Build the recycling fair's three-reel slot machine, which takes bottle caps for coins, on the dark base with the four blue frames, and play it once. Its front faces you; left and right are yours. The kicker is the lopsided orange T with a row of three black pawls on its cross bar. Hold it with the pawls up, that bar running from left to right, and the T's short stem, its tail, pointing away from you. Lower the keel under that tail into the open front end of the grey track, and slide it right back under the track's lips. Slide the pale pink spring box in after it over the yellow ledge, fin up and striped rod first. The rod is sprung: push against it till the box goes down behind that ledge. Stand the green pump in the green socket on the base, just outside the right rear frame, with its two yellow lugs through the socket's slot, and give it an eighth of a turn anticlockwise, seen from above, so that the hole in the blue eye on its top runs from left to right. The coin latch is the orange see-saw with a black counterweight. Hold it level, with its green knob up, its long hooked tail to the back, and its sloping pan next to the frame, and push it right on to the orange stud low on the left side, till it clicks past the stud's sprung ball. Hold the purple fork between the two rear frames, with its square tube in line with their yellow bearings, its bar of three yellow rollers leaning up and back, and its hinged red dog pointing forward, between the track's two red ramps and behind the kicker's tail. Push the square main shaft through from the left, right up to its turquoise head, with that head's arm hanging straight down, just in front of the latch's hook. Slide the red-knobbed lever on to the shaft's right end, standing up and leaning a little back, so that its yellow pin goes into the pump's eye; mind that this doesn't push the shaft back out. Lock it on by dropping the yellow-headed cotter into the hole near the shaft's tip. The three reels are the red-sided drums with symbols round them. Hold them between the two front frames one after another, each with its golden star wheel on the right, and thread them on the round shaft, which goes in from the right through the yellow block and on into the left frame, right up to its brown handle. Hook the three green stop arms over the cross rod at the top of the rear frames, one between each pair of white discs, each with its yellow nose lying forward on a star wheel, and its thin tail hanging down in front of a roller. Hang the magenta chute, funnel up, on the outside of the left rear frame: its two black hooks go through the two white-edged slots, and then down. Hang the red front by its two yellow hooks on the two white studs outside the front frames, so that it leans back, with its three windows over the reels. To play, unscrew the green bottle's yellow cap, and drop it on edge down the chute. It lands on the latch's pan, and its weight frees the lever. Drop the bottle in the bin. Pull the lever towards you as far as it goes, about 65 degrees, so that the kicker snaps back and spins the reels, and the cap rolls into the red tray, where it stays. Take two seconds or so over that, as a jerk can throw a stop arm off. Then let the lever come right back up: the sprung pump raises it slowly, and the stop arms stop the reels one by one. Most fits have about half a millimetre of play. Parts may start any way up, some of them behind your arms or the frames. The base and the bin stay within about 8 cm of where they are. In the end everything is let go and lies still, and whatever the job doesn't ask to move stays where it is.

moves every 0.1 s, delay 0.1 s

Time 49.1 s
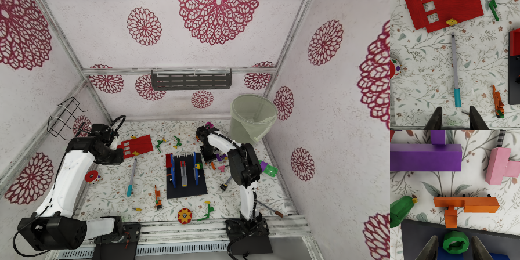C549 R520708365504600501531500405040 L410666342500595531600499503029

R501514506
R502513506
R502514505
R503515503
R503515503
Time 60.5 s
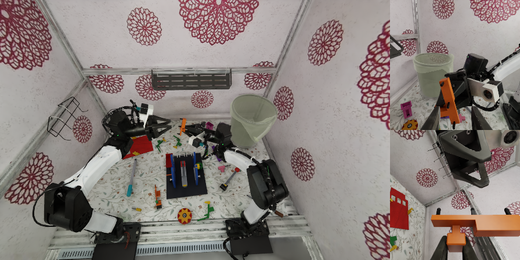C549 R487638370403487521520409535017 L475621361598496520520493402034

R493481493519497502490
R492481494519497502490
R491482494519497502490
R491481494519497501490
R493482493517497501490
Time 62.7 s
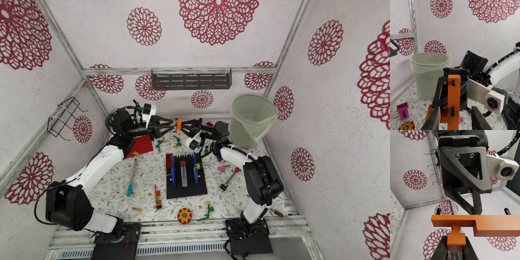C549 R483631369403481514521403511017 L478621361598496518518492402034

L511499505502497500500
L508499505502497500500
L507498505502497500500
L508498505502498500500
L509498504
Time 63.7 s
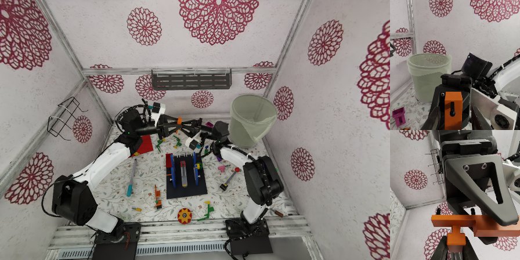C549 R483632369403481514521403512017 L486621362598497519518492402034

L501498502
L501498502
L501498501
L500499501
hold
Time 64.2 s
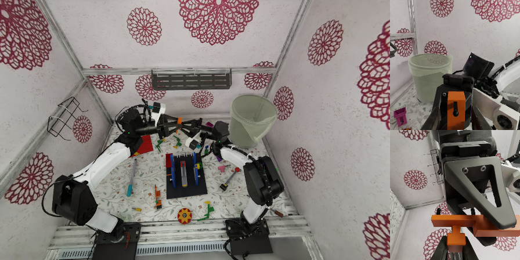C549 R483631369403481514521403512017 L486621363598497520519493402034

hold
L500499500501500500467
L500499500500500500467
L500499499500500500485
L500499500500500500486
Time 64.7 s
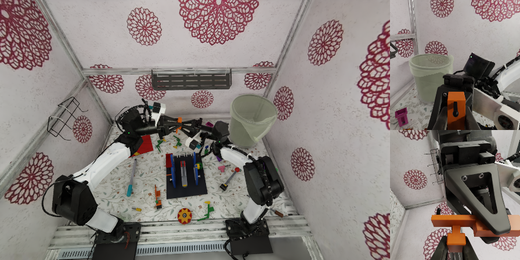C549 R483631369403481514521403511017 L486621363598497520520494402016

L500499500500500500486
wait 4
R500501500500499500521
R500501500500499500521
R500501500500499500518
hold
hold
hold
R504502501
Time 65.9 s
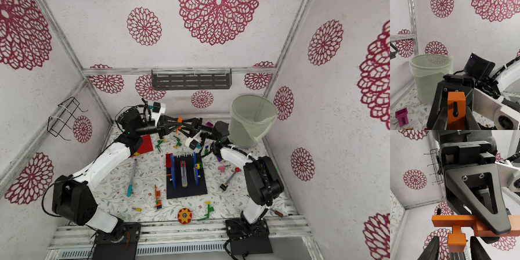C549 R483631369403480514521403511037 L486621363598497520520494402016

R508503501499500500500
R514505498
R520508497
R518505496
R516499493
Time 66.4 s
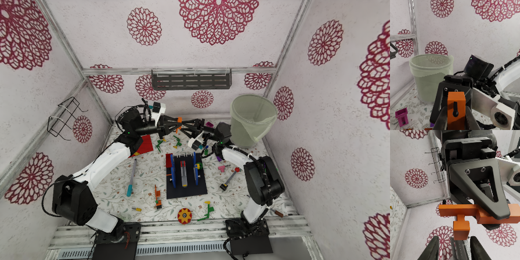C549 R487633370403481515521403513037 L486621363598497520520494402016

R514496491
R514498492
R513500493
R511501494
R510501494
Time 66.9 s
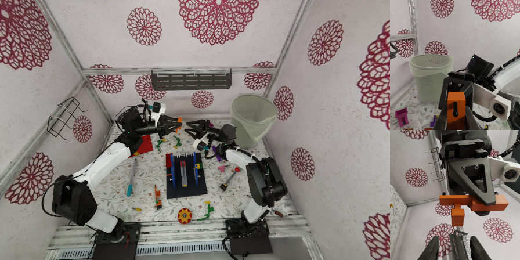C549 R492634369403480515522403512037 L486621363598497520520494402016

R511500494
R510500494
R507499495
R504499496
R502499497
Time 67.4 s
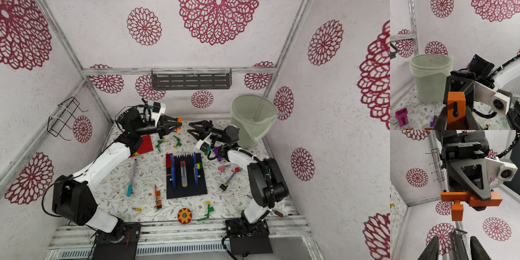C549 R494634368403480514522403512037 L486621363598497520520494402016

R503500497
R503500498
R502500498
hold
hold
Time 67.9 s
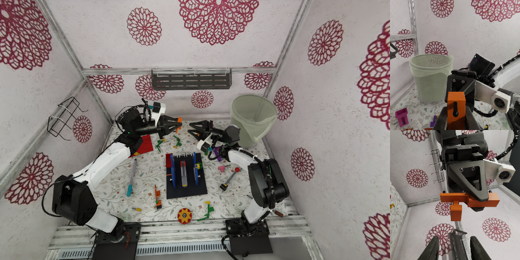C549 R495633367403480514522403512037 L486621363598497520520494402016

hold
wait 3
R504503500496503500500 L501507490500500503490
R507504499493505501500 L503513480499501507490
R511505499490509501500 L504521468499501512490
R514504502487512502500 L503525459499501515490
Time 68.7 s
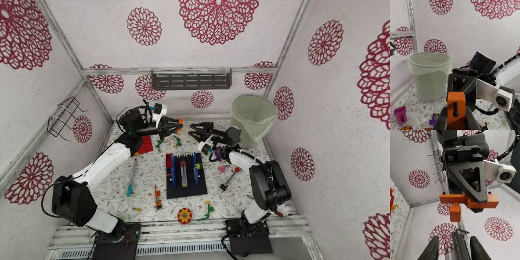C549 R496635365403481515521403515037 L487623361598500519519493402016

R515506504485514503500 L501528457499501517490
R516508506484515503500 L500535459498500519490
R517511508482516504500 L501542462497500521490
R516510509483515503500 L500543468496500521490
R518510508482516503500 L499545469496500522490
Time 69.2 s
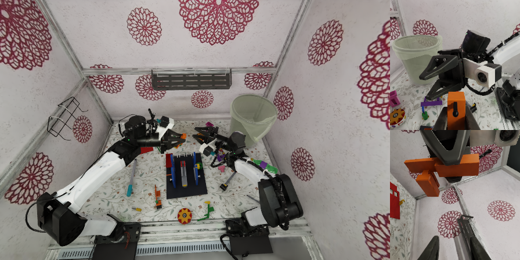C549 R502636362406483531526407527037 L491630345597519517518497402016

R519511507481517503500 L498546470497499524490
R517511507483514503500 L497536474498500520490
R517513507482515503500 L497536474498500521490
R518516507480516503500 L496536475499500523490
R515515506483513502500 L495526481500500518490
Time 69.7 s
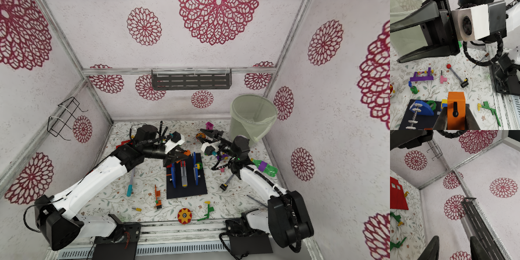C549 R508639361414489550534415540037 L493647334588547513517495402016

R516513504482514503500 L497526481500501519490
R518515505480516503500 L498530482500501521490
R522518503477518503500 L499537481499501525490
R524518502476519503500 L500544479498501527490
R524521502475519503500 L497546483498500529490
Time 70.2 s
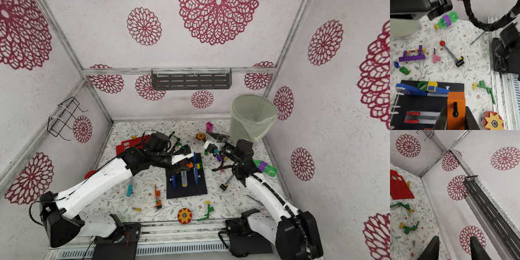C549 R515641360423498564544424549037 L495657326575565510515498401016

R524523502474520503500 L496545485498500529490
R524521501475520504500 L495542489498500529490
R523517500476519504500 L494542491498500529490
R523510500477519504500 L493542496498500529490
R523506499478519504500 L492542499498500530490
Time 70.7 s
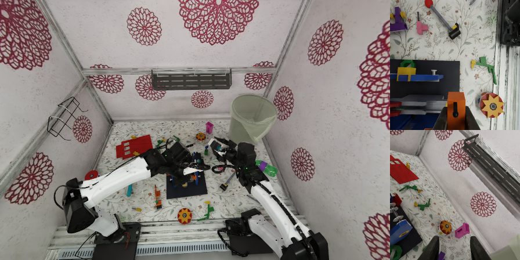C549 R524649358440518578558443558037 L498674321549587505513499401016

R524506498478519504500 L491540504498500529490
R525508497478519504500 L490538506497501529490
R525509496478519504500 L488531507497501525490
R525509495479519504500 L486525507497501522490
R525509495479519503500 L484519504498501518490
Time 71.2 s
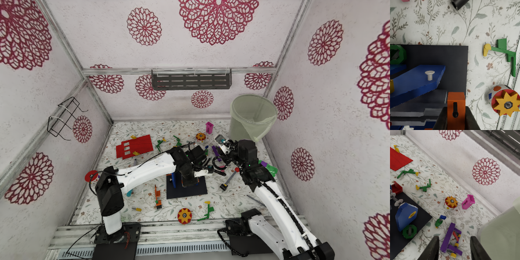C549 R533653356457539581572461557037 L500689325521598502513500401016

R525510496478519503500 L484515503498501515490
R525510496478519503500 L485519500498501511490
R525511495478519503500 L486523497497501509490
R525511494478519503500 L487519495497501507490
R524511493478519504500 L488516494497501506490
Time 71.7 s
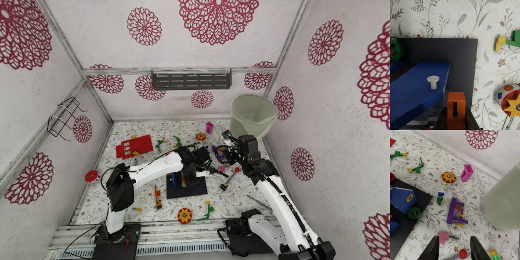C549 R542657354475560575586478547037 L499694327512599502512501401016

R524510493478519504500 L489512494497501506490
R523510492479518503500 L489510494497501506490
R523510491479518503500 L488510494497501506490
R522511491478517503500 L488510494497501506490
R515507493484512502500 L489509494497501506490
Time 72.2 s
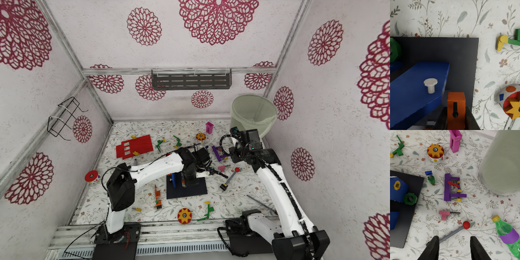C549 R551661351489579561595491529037 L499696327511599502512501401016

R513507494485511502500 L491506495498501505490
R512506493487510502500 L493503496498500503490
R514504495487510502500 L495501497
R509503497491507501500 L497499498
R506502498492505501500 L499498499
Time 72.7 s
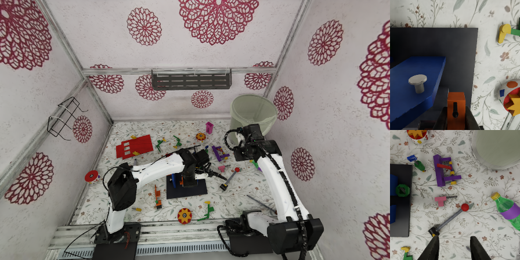C549 R557664348496589545599498514037 L496699326506600499511499401016

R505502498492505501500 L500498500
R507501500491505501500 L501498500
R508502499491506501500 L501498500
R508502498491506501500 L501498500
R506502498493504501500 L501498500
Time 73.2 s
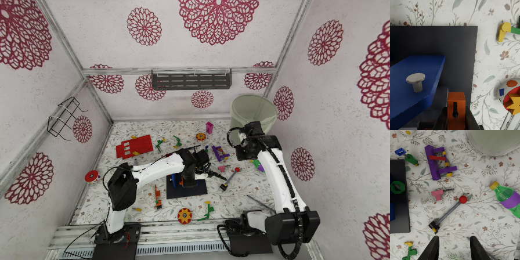C549 R559665347498593538600500507037 L496699326506600499511498401016

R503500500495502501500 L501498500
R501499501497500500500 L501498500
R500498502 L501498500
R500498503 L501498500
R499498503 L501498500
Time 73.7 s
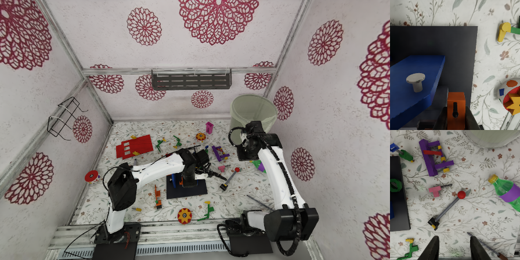C549 R561666346499594534600500503037 L496699326506600499511498401016

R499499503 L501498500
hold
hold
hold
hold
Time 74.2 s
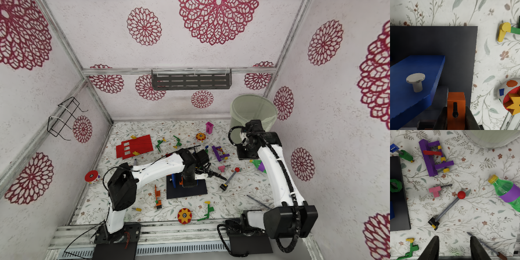C549 R561665347499594533600500504037 L496698326506600499511498401016

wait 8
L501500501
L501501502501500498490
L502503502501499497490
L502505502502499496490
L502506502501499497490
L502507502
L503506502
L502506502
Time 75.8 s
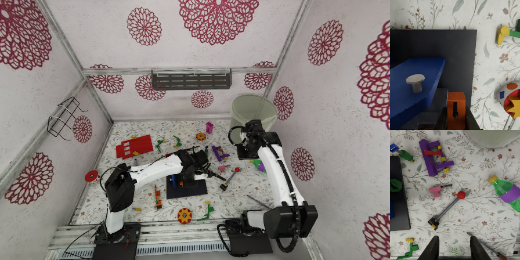C549 R561665347499594533600500504037 L497699326509600500511499401016

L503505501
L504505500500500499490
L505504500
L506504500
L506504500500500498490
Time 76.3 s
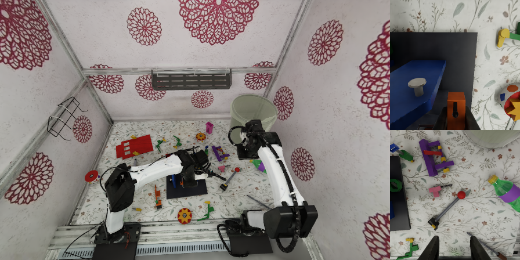C549 R561665347499594533600500504037 L498699326510599501511500401016

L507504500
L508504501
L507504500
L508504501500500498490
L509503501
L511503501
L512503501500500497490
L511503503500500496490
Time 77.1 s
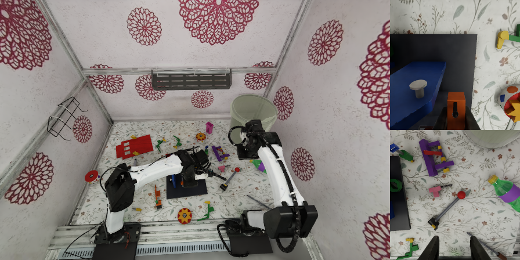C549 R561665347499594533600500504037 L498699326512599501511500401016

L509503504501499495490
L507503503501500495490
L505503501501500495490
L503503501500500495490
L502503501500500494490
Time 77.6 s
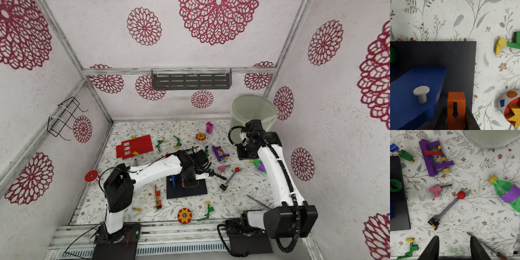C549 R561665347499594533600500504037 L500699326516599502510500401016

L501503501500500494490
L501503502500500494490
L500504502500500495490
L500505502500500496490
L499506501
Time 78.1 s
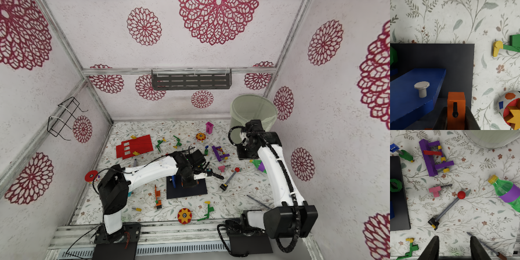C549 R561665347499594533600500504037 L500698326523597502511500401016

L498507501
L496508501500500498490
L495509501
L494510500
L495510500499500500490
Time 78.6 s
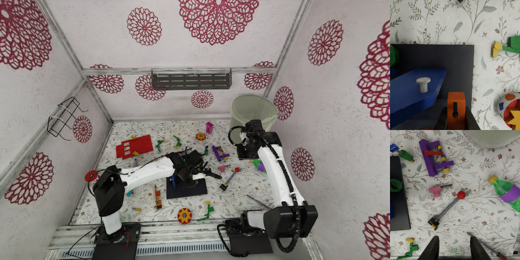C549 R561665347499594533600500504037 L499698326527596503512500401016

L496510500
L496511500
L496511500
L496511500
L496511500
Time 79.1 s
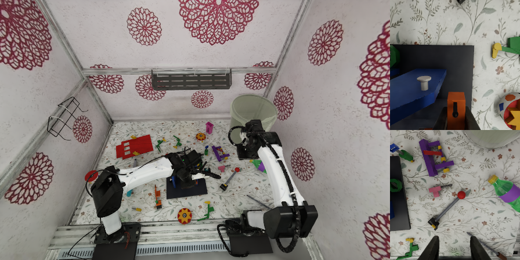C549 R561665347499594533600500504037 L499698326529596504512500401016

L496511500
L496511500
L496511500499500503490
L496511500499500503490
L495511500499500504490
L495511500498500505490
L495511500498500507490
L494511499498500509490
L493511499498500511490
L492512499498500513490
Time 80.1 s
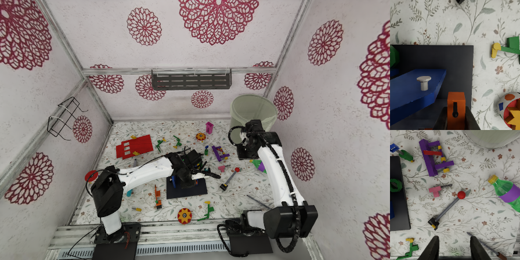C549 R561665347499594533600500504037 L499698326528596502511499401016

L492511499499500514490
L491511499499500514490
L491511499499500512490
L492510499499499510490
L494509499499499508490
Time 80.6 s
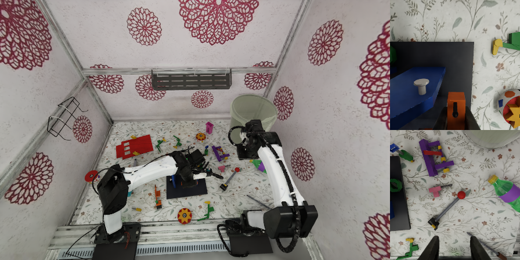C549 R561665347499594533600500504037 L499698326521598501511499401016

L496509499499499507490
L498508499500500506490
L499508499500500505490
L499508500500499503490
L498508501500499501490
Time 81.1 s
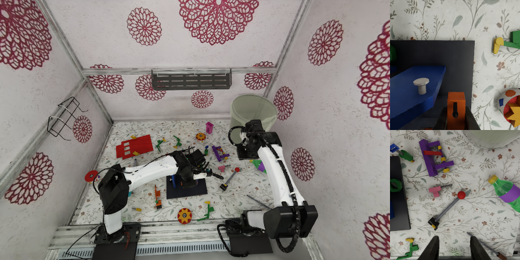C549 R561665347499594533600500504037 L499698326521598501511499401016

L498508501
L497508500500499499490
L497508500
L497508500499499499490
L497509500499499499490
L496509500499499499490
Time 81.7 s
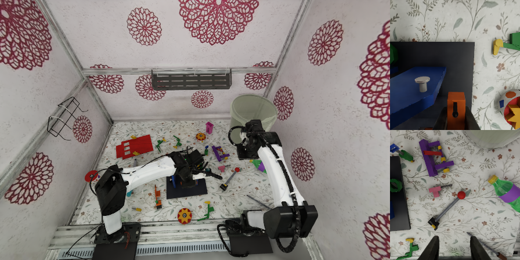C549 R561665347499594533600500504037 L499698326524597503511500401016

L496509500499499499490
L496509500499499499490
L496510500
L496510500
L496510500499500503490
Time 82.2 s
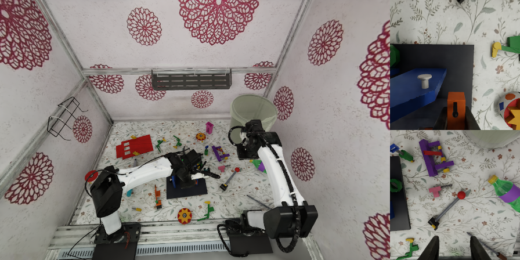C549 R561665347499594533600500504037 L499697326529596503512500401016

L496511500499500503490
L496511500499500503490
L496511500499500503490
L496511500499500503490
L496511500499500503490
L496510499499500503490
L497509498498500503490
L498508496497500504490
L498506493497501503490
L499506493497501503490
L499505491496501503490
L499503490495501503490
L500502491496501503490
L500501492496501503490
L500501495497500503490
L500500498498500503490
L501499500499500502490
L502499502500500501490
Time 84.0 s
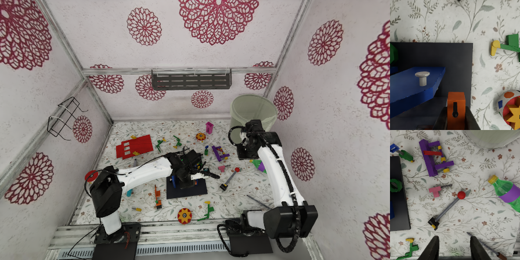C549 R561665347499594533600500504037 L497698325528596502511499401016

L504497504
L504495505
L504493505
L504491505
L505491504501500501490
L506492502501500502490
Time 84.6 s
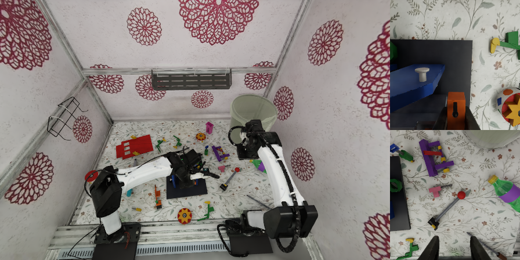C549 R561665347499594533600500504037 L497697325527596501512498401016

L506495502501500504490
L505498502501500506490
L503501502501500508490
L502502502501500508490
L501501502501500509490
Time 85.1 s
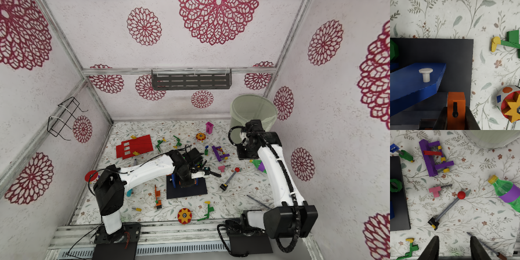C549 R561665347499594533600500504037 L497696326523597500512498401016

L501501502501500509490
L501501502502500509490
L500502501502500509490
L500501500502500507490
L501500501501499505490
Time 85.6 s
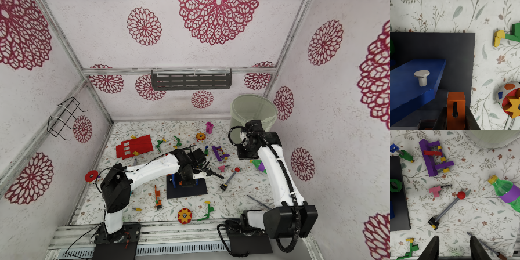C549 R561665347499594533600500504037 L497698326514599500511498401016

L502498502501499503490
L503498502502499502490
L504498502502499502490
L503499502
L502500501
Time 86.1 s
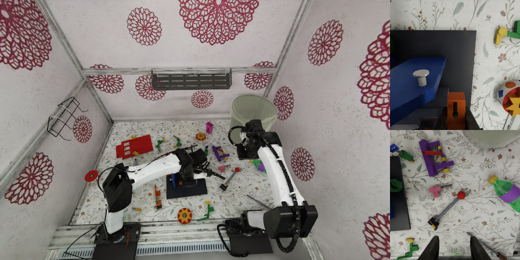C549 R561665347499594533600500504037 L497697326511599500511499401016

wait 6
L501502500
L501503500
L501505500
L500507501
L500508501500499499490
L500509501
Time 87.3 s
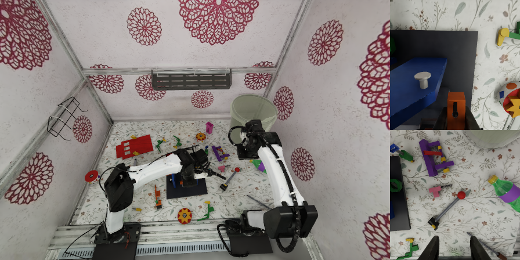C549 R561665347499594533600500504037 L497698326510599501512500401016

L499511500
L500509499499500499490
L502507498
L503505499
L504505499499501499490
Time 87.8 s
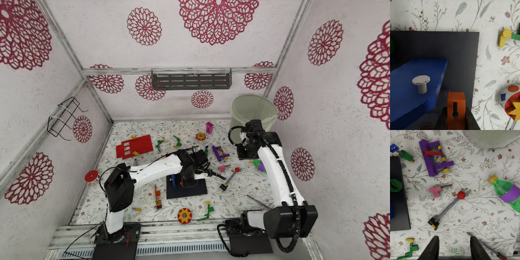C549 R561665347499594533600500504037 L497699326511599501512500401016

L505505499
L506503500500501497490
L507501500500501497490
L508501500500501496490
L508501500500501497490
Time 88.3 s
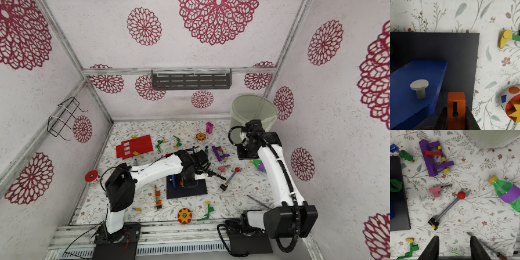C549 R561665347499594533600500504037 L498700326511599501512500401016

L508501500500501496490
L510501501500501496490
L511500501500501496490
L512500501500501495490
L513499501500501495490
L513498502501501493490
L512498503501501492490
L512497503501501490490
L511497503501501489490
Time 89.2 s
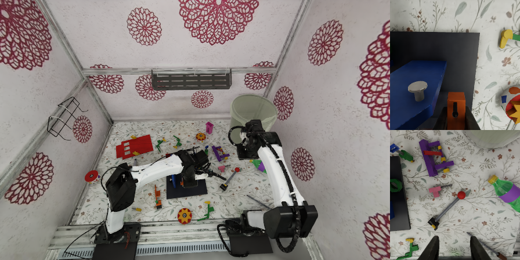C549 R561665347499594533600500504037 L498700326510599501512500401016

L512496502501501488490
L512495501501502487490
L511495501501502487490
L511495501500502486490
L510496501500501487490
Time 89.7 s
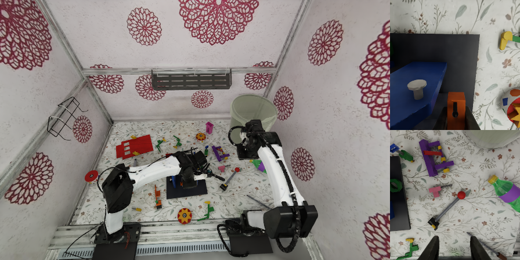C549 R561665347499594533600500504037 L498700326515599503512501401016

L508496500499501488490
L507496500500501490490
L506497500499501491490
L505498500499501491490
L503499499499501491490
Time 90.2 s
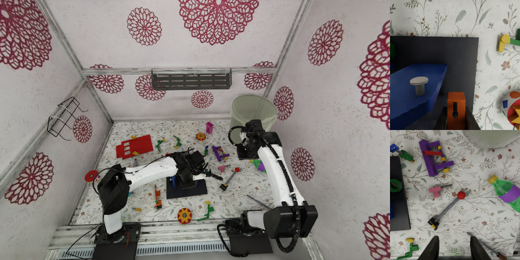C549 R561665347499594533600500504037 L498700326520598503513500401016

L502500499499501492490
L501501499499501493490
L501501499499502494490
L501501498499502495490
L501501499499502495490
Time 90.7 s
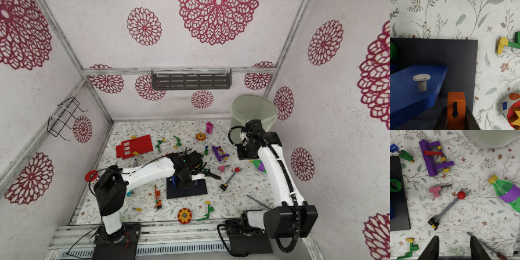C549 R561665347499594533600500504037 L498700326524597504513500401016

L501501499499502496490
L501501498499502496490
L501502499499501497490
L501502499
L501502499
